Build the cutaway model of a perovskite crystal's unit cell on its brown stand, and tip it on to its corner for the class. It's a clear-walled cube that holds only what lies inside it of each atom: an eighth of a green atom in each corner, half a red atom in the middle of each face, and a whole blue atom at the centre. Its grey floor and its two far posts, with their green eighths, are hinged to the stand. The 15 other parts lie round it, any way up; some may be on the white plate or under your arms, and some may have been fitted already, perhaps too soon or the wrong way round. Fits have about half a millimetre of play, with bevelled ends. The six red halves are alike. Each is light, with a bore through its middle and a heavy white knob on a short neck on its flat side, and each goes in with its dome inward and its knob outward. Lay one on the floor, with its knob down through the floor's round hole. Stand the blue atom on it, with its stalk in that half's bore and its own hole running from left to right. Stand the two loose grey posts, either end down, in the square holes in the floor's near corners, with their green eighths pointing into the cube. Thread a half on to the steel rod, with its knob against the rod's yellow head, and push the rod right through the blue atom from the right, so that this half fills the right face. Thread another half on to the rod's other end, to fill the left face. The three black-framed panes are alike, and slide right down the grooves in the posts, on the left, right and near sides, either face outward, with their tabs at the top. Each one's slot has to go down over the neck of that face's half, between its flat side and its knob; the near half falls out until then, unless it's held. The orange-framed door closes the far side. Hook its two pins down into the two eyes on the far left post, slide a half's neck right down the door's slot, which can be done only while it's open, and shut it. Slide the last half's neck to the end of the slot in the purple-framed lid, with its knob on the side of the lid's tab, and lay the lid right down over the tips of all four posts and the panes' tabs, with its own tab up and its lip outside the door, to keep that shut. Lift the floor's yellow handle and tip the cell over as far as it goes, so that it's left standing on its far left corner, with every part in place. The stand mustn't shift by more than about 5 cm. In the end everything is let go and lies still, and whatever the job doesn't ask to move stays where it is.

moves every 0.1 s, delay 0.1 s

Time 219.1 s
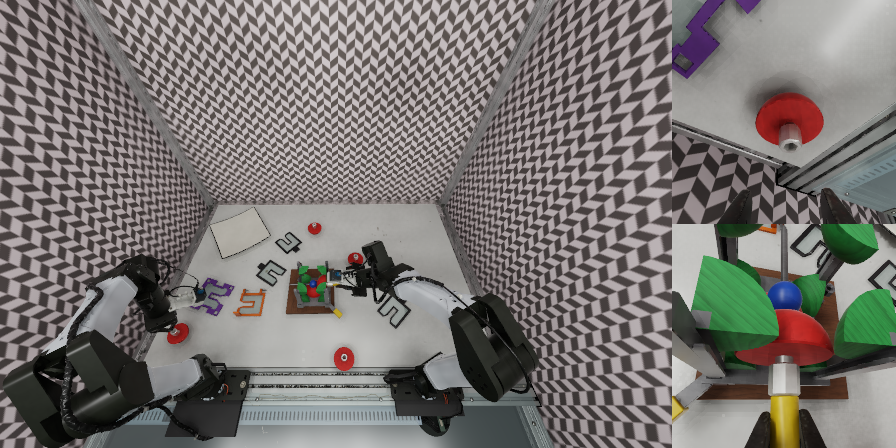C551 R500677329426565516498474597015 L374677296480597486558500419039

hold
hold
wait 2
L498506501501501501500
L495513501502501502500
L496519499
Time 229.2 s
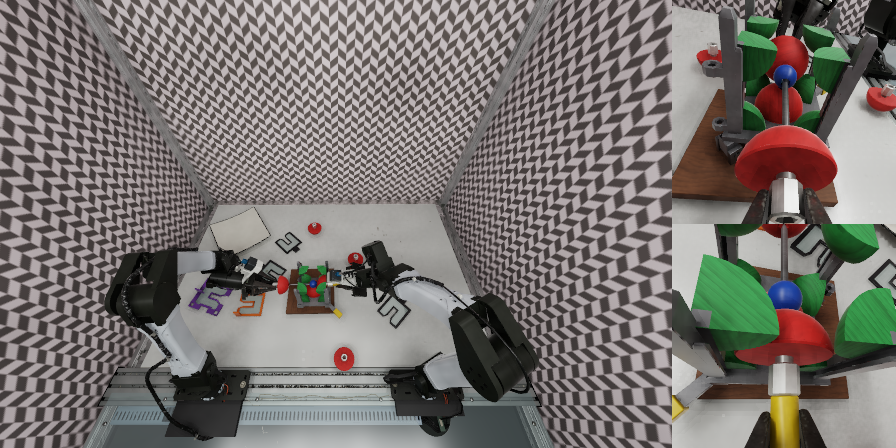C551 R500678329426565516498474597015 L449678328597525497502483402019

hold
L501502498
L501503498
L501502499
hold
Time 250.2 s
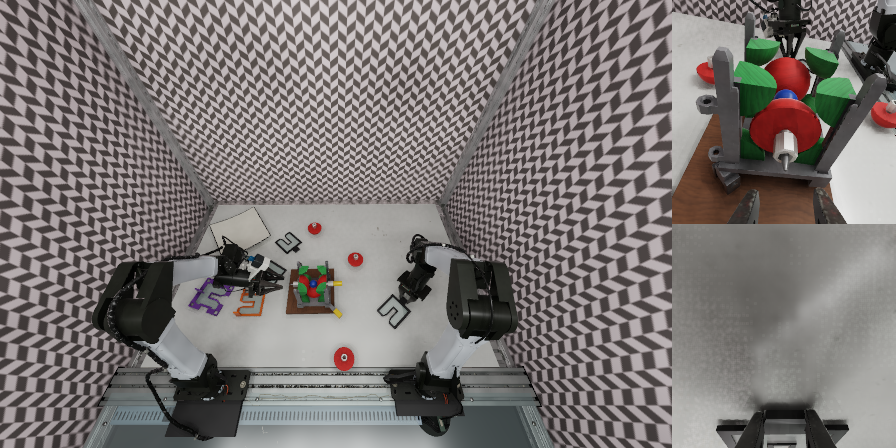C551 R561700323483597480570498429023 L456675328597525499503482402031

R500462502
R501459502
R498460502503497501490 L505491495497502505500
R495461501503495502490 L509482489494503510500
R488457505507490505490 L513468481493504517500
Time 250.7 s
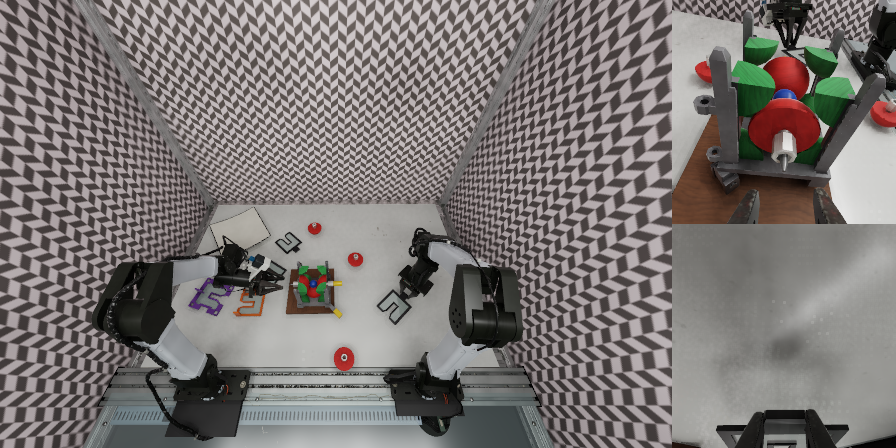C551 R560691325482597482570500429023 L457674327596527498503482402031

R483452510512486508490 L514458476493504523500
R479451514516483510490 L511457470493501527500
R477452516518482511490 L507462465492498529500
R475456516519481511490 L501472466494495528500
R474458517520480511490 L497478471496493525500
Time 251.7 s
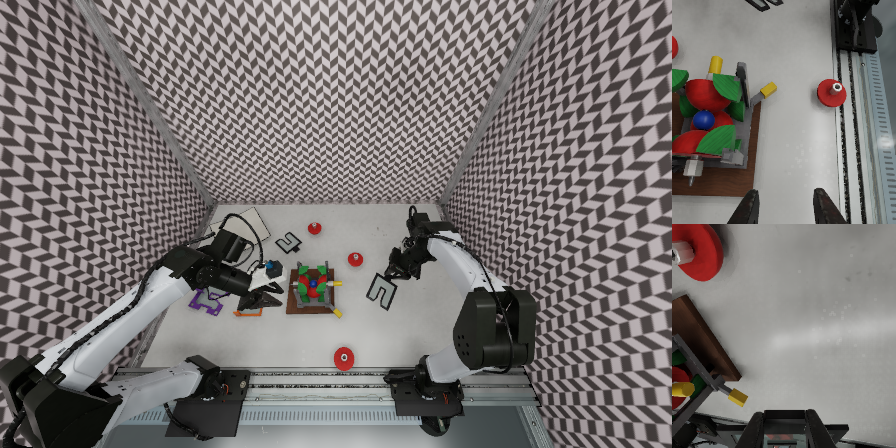C551 R542669334460592504587539469023 L463647303570571497509486401031

R473458522527480510490 L492487498508489511500
R472457521528480510490 L493487501508488510500
R472456520528480511490 L494487503509488508500
R472455518529480511490 L495486506510487507500
R472454518529480511490 L495486509511487505500
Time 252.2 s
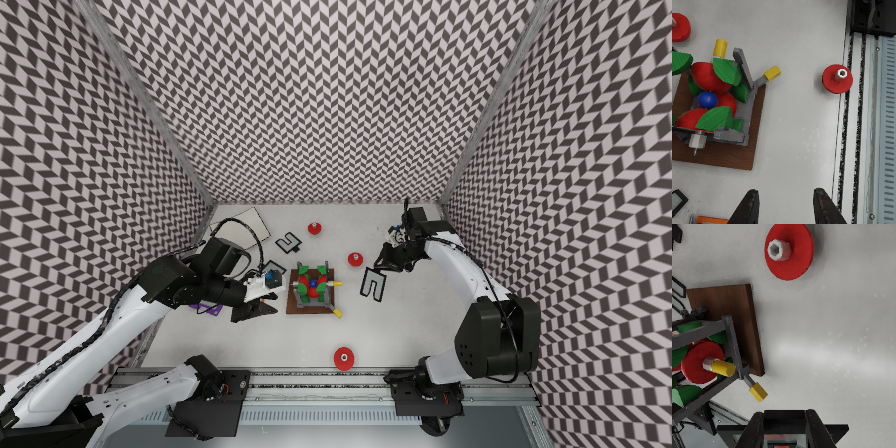C551 R533663338449585512585552495023 L462644299562578507517495402031

R479460515524485508490 L497488512509489503500
R481460513524486507490 L498488514509489502500
R483460512523487507490 L500487514509490501500
R482459512523487507490 L502485513509491500500
R487463511520490506490 L502485514509492499500
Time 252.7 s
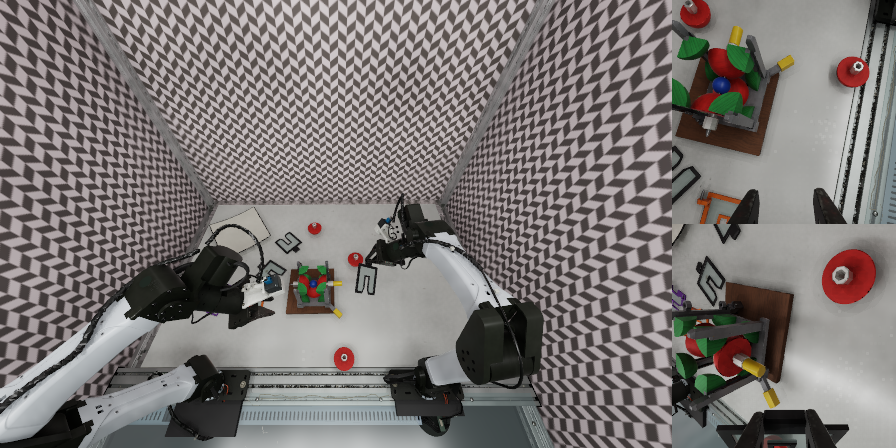C551 R525657340439577517579558521023 L460642297556581517526503403031

R488464510519491506490 L503485516509492498500
R489465509518492506490 L503485516508493497500
R489465508518492506490 L505485515509493497500
R489464508518493505490 L505484515509494496500
R490465508518493505490 L506484515509494496500
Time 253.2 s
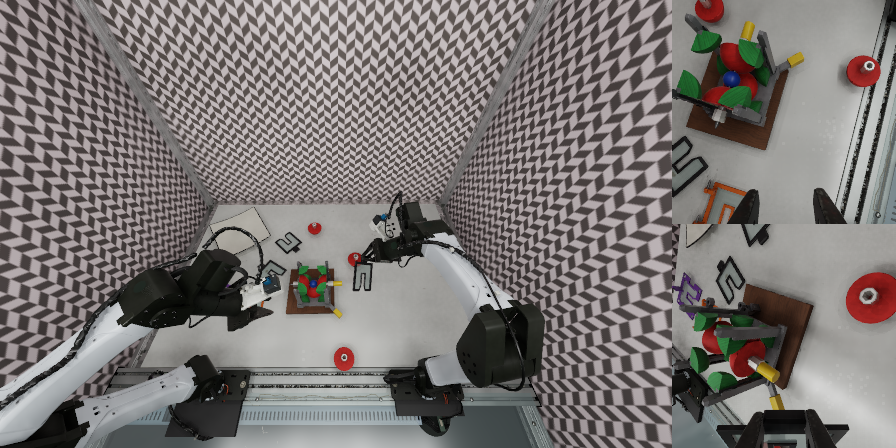C551 R522654341435573518575559531023 L459642297553582523530506405031

R490465508518493505490 L506484516509494496500
R491466508517494505490 L507485516509494496500
R493469507515495504490 L507485516508495496500
R495470507513496504490 L507486516508496495500
R497471507512497504490 L507486515507496495500
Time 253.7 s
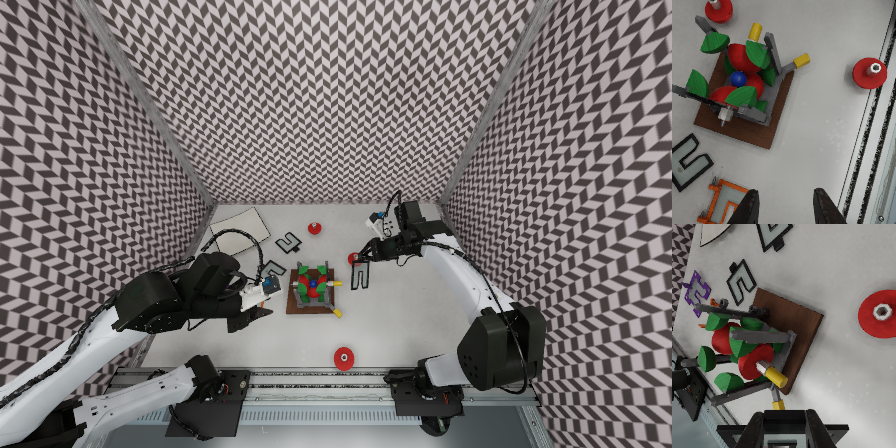C551 R520652341432571519572558538023 L459641298552581526533509406031

R497472507512498503490 L507486515507497495500
R498472507512498503490 L506488513506497496500
R498472507512498503490 L505490509504498497500
R498475506510498503490 L504493506503499498500
R499483504507499502490 L502497503
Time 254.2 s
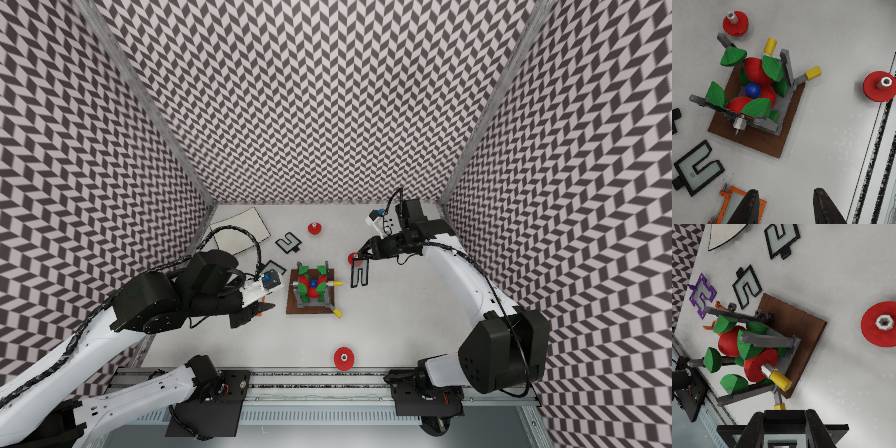C551 R519646342430568523570557544023 L461638301554577532537513408031

R500494503503500501490
hold
R501503501
R500503500
R500503500
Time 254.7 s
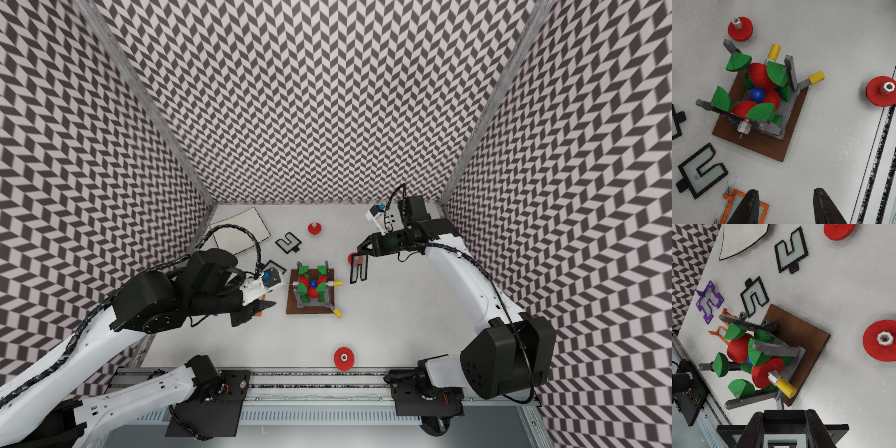C551 R518644343429566525569556546023 L461638302555577533537513408031

R500503499
R501503500
R501503500
R501503499
R500503499
R500503499
R493495499505495502490 L501498501502497500500
R486488499510490504490 L502495502504494499500
R479481497516485506490 L503493504507491497500
R474476495520482507490 L503490508509489495500
R473473493522481507490 L503490511509486493500
R475471492523481508490 L503493512509485493500
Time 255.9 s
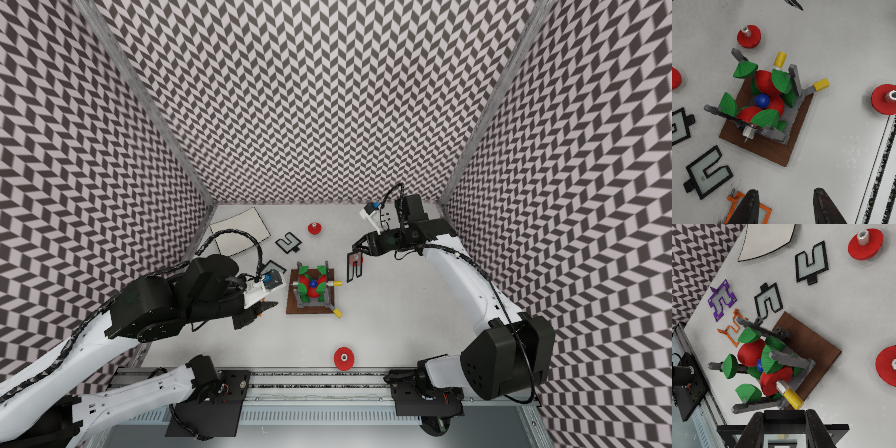C551 R512640343422558524558551563023 L463635301555573541542519411031

R476471491524481508490 L506494513508485491500
R476471490524481508490 L507494514508484490500
R476473488524481508490 L508492515509483488500
R477473487524481509490 L510492514509483486500
R478475486525481509490 L511492514509482483500
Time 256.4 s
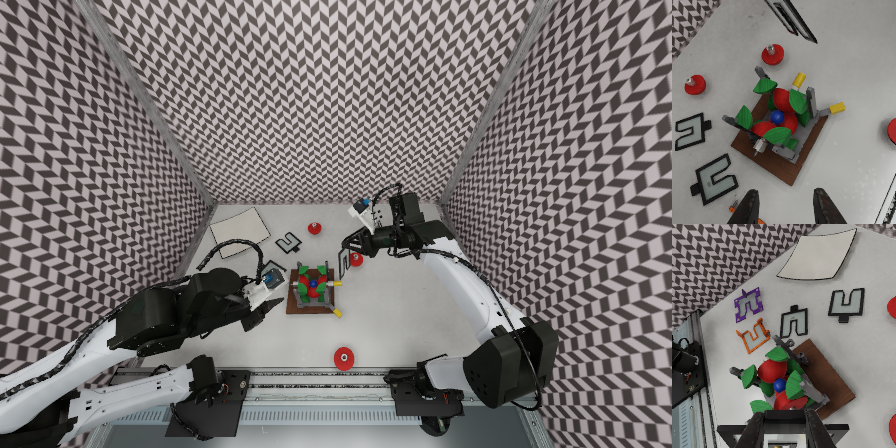C551 R504632340414547520540539583023 L466634303554565553553522418031

R479476485525482509490 L512491515509481481500
R480478484525482509490 L513493514508481478500
R481480483525482509490 L514494512508481477500
R483486484523484508490 L512502508506483477500
R484492484521485507490 L511507504505484478500
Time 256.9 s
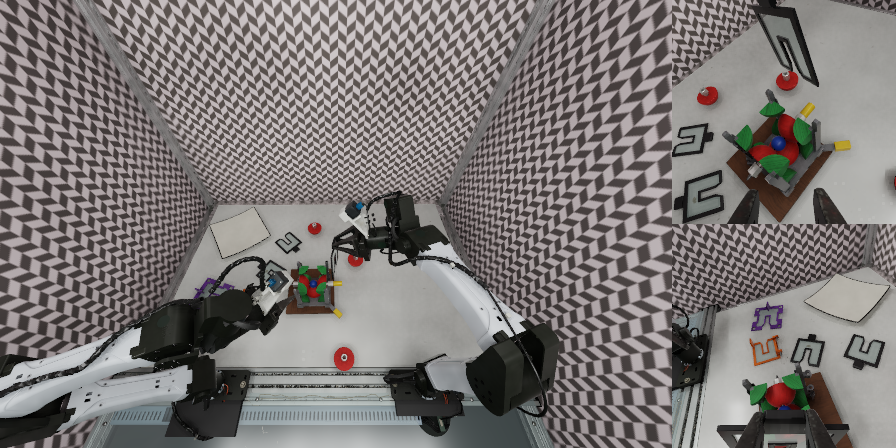C551 R497626335406533511518518597023 L472636305555551566569517429031

R487497485518487506490 L508511503504485479500
R489500487515489505490 L506512502503486480500
R492502489512491504490 L502512502503488482500
R494502490510493504490 L500511501502490485500
R495502491508494503490 L499509501502492488500
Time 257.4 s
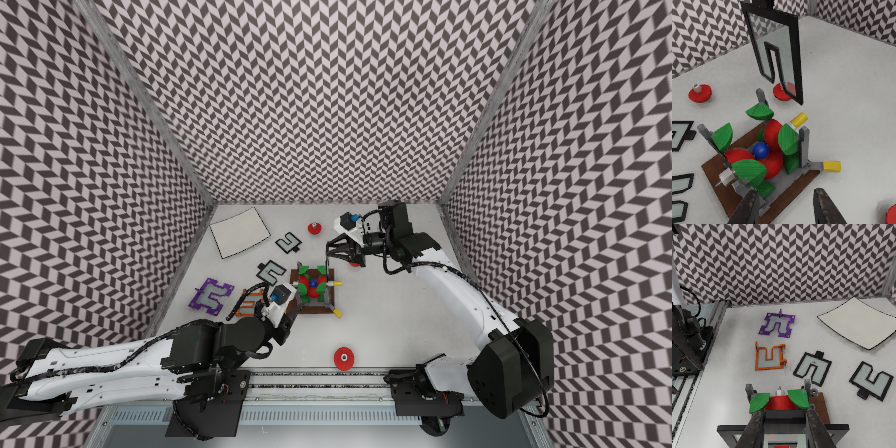C551 R493629331404527503504502600023 L476647303555539574578507438031

R496500493506496502490 L498501502502493490500
R497500495505497502490 L497498504502494493500
R498503496504498502490 L496497504501495495500
R498506496503498501490 L496499503501496497500
R499503496 L496501503501497498500
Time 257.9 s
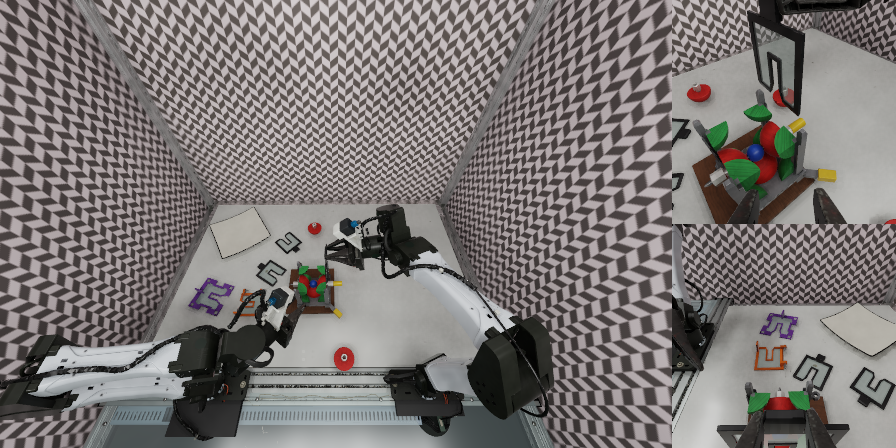C551 R493632330403526501501500600023 L477647303555535576581502441031

R498502497503499501490 L496501502501497498500
R498504497 L497501502
R499505496 L497500501
R499503497
R498501497
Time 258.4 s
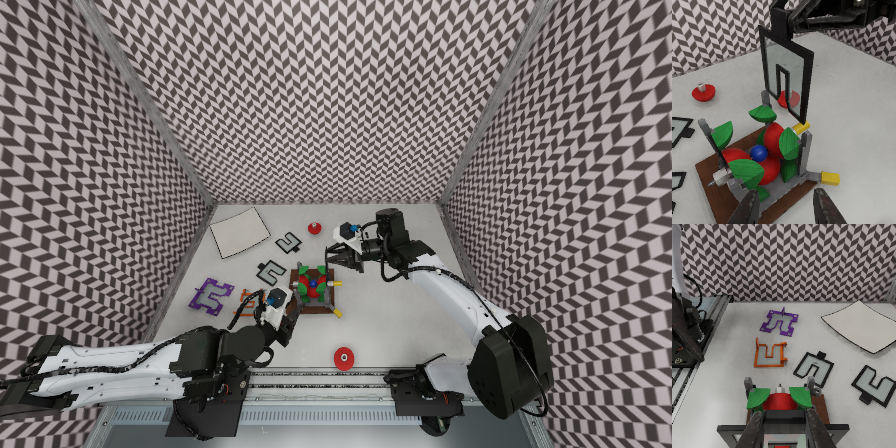C551 R493634330403526501501499600023 L476647303554533578582501443031

R498499497
R499499497
R499498497
R499498497
R499498497
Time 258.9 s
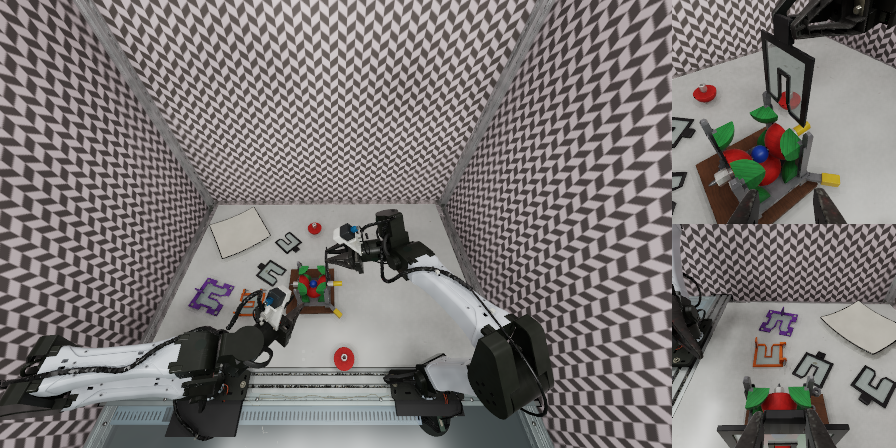C551 R492634330403525501501498600023 L476646303554533578582500443031

R499498497
R499498497
R499498498
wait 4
R499499499500500499490
R498498498500500497490
R498502498
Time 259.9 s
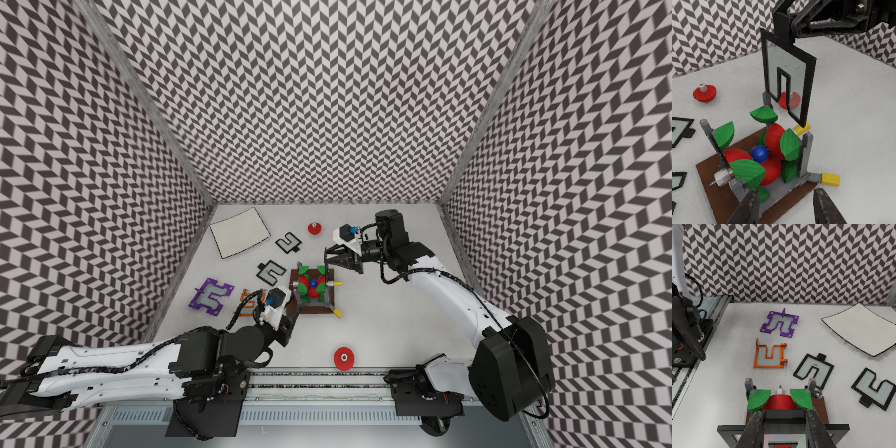C551 R492634328403525500500497600023 L476646303554533578582500443031

R500505500
R501506503
R501509504
R501512504
R501514504
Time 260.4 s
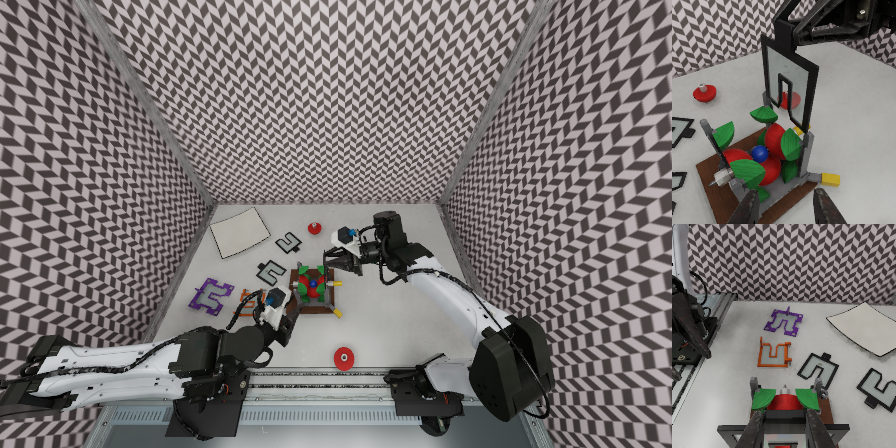C551 R491636327403526499498497600023 L476647303554533578582500443031

R501512505
R501509505
R501507505
R501507505
R501507505
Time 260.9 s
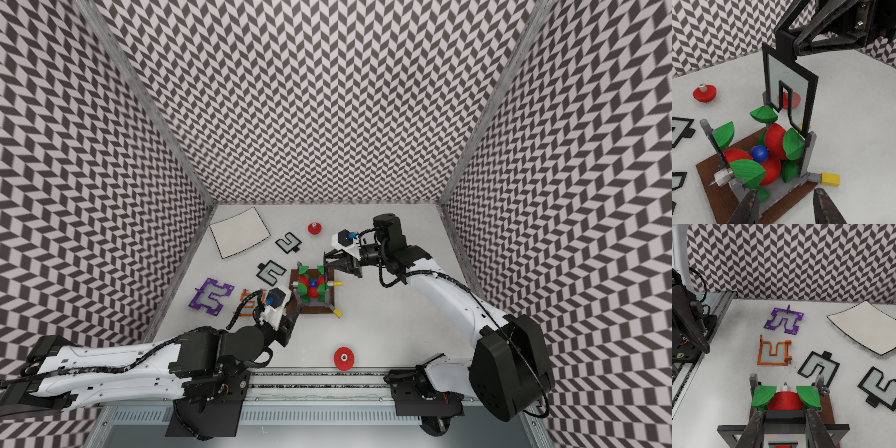C551 R491637327403526499498496600023 L476647303554533578582500443031

R501506505
R501506505
R501505505
R501505504
R501505504
R501505503
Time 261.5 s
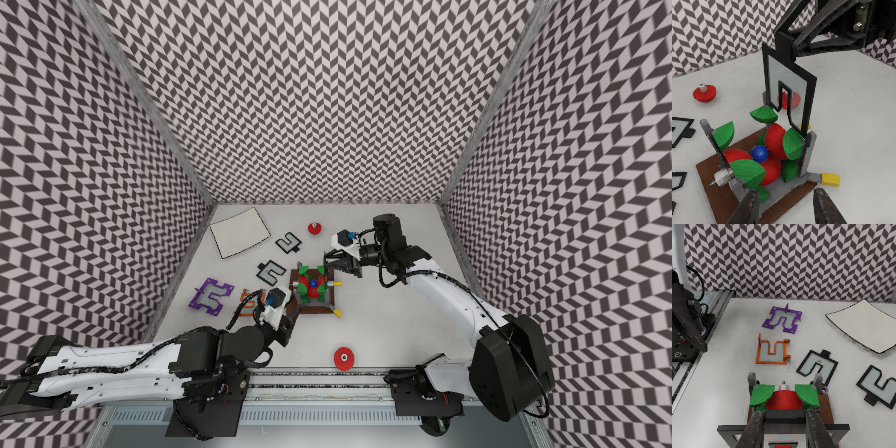C551 R491637328403526500499496600023 L476647303554533578582500443031

R501504503
R500503501
hold
R500499498
hold
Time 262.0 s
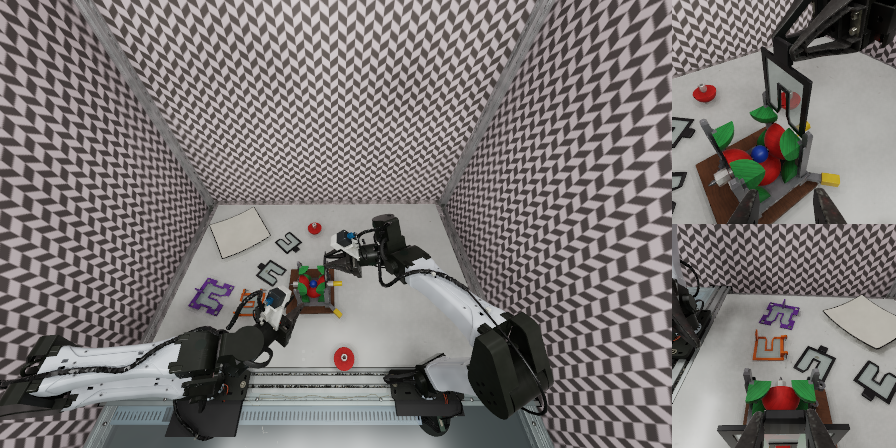C551 R492639328404528501500496600023 L476647303554533578582501443031

R500499498
R500499498
R500499498
R500499498
R500499498
R500498498
R500498499
R501499500
R502500502498500501490
R502502502
R501504502
R500507501
R500508502
R500510502
R500512503
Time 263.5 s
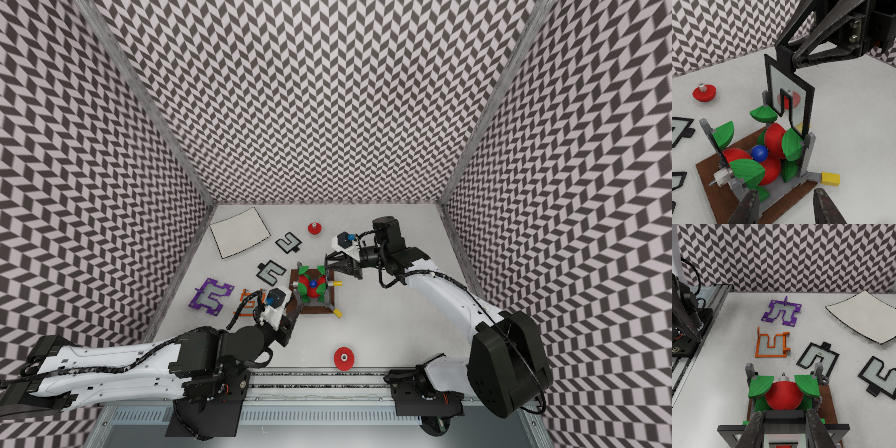C551 R492641328404528501500498600023 L476647303554533578582501443031

R500515503
R500517504
R500516503
R500516503
R500516503
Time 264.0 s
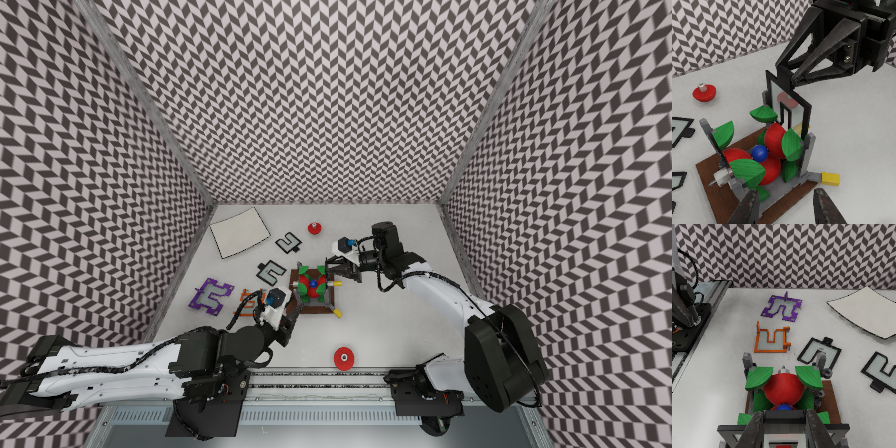C551 R492648328404528501500498600023 L476647303554533578582501443031

R500517503
R500517503
R500517503
R500516502
R500516502
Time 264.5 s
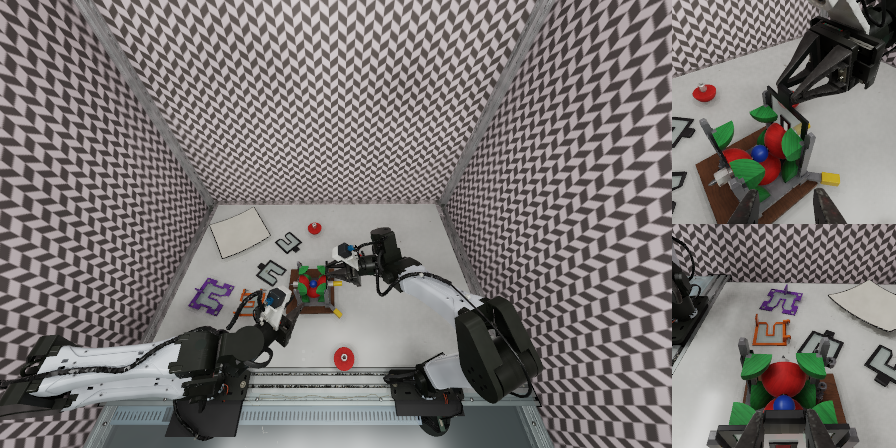C551 R492654328404528501500498600023 L476647303554533578582501443031

R500516502
R500515502
R500513502
R500511502
R500511502
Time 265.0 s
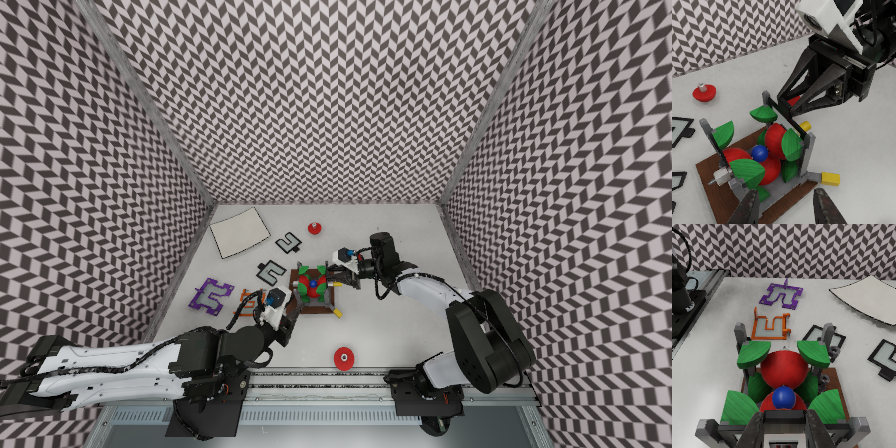C551 R492659328404527501500497600023 L476647303554533578582501443031

R500512502
R500511502
R500507502
R500505502
R500503501
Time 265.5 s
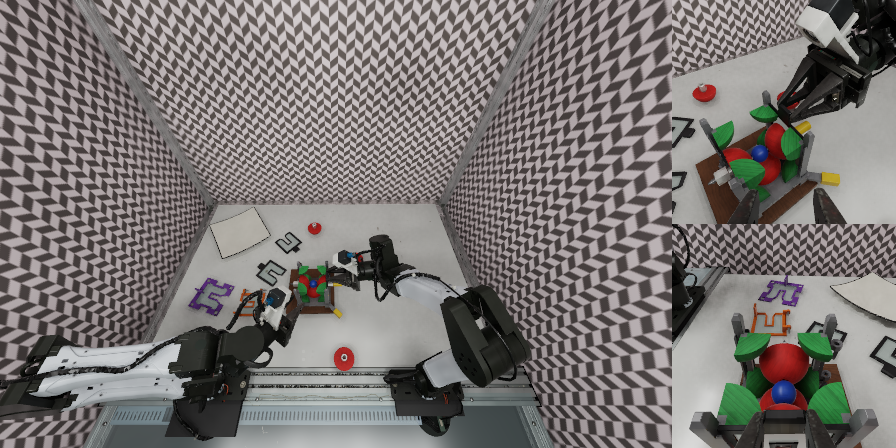C551 R492662328404527500500497600023 L476647303554533578582501443031

R500503501
R500503501
R500503501
R500503502
R500503501
R500502501
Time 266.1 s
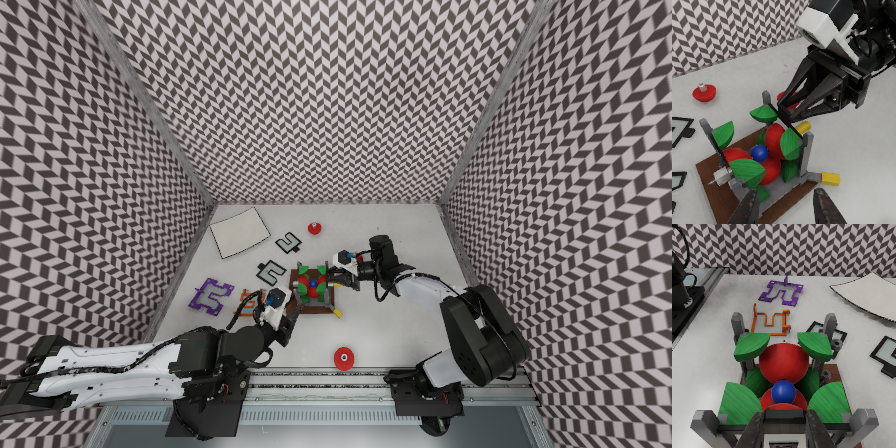C551 R492662329404527500500498600023 L476647303554533578582501443031

hold
hold
R500500501500500499514
R500501501500500499513
R500501501500500499510
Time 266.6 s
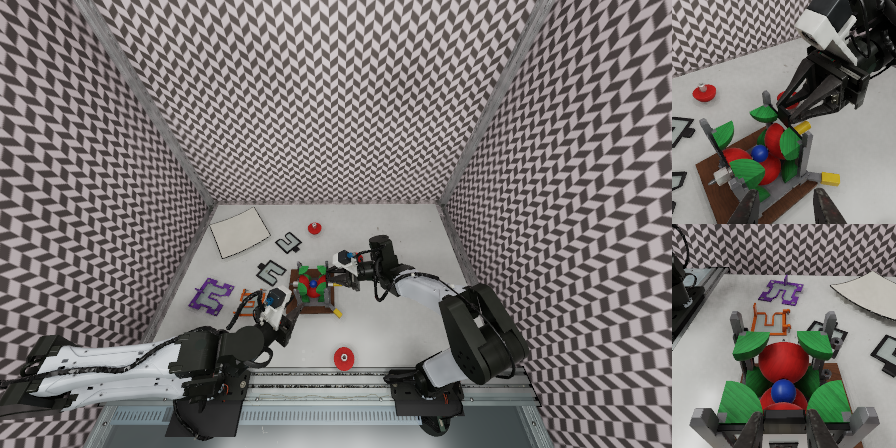C551 R492663329404527500500499600035 L476647303554533578582501443031

hold
hold
R500498501
R500497502
R500497502
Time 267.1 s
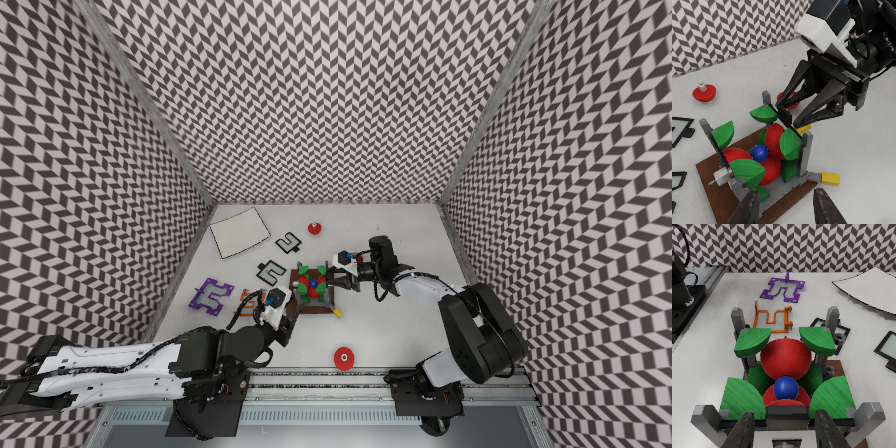C551 R492663328404528500500500600035 L476647303554533578582501443031

R499496502
R499496502
R500497502
R500498501
hold
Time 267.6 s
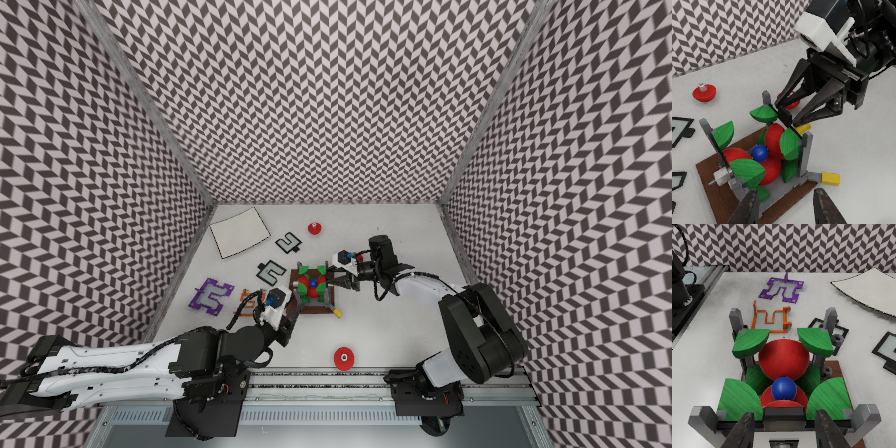C551 R492663329404528500500499600035 L476647303554533578582501443031

hold
hold
R507497500 L500500500500500500513
R514495500 L500500500500500500513
R520493499 L500500500500500500507
R522489495
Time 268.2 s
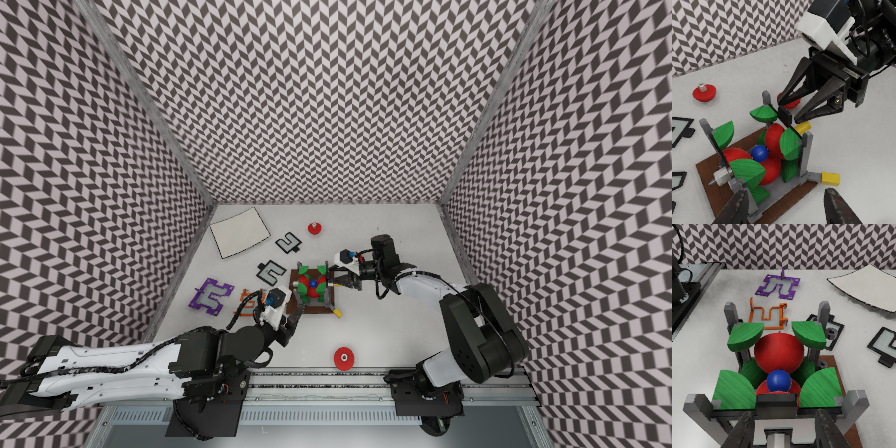C551 R496664331404529503503499600035 L476647303554533578582501443043

R521487492501497502500
R521487490500496502500
R513490489500496502500 L505501500500504505500
R506493489499496502500 L509502500500508509500
R501495488499496502500 L515501500500512515500
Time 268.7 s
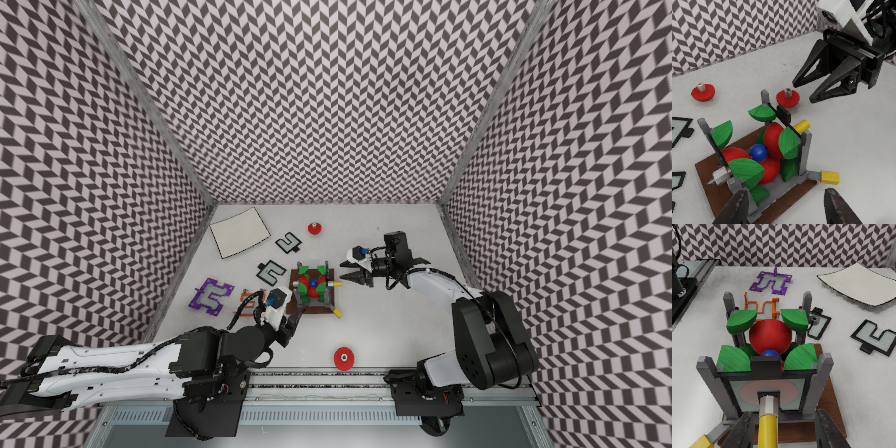C551 R503661332405530505504497600035 L476648303554535576581502441043

R499495490499496503500 L518494500500516517500
R499494491499497503500 L519490500501518518500
R498493492499497503500 L517491499501520519500
R499495493499498502500 L515494500501521521500
R499497495 L514493501501521522500
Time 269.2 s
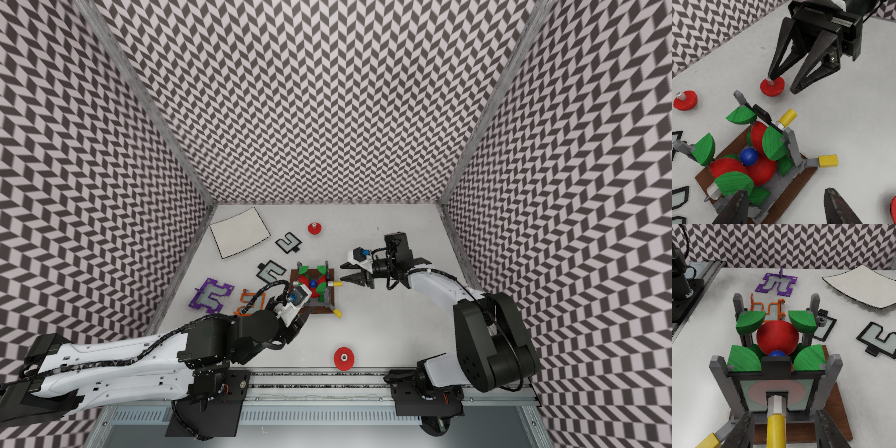C551 R503660330404528502501497600035 L483648304558550565565520426043

R500500497 L511490504502521522500
R500501498 L508489505502522522500
R500502499 L504488507502522523500
L501487508502522523500
R501502500 L498486508502522523500
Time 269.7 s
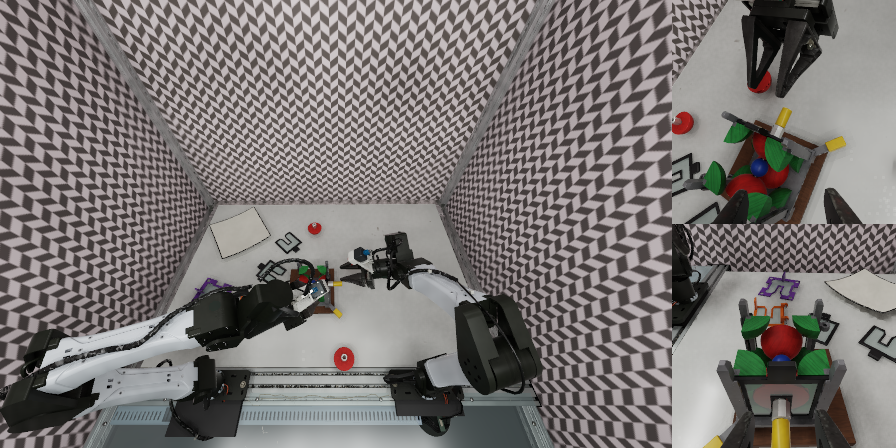C551 R503659329404528501501497600035 L486644308555565552538536415043

R501502500 L494487509501523523500
L490487510501523523500
L487488512501523523500
L485489512500522522500
L483490512500522522500
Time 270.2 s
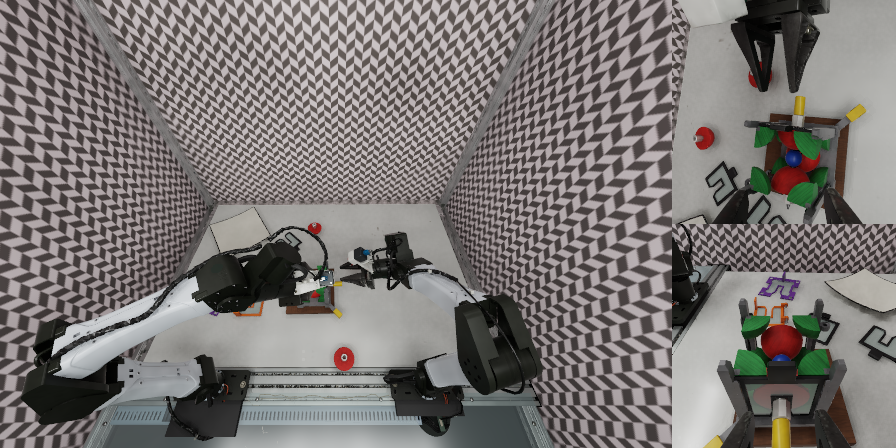C551 R503659329404528501501498600035 L484638316546578542506544411043

L481492514499522522500
L479494516499522522500
L478498520498522521500
L478501522497521521500
L479506526497521520500
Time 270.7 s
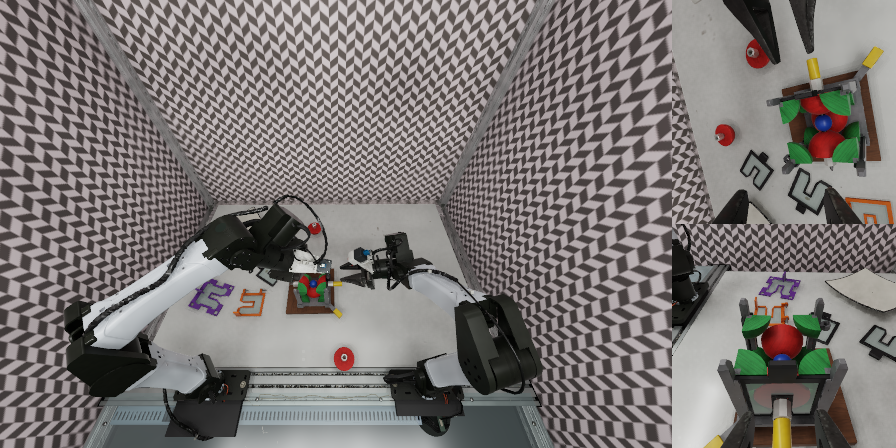C551 R503659329404528501501498600035 L478635327533588534476542413043

L480510528497520520500
L483509518497516515500
L485512519497513514500
L485514522497512513500
L485516530498510513500
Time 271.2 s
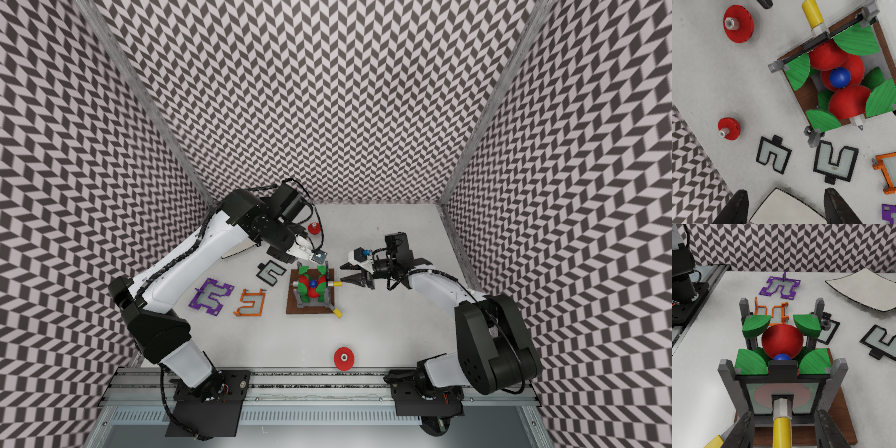C551 R503659329404528501501498600035 L474638337522594527454534418043

L483523533497509513500
L483526532497508514500
L484526531498508513500
L487518521499506510500
L486520520499505510500
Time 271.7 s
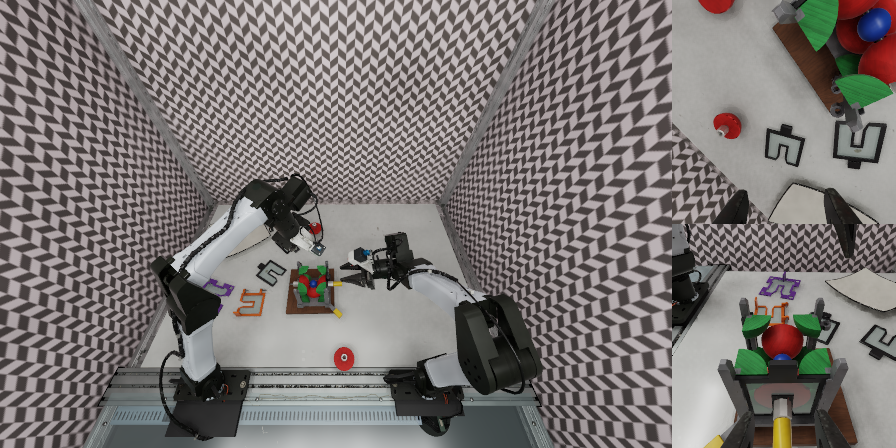C551 R503659329404528501501498600035 L471648351511597523442525422043

L486521523499504510500
L485527529499504511500
L486523522498502509500
L486526520498502509500
L487525521499502508500
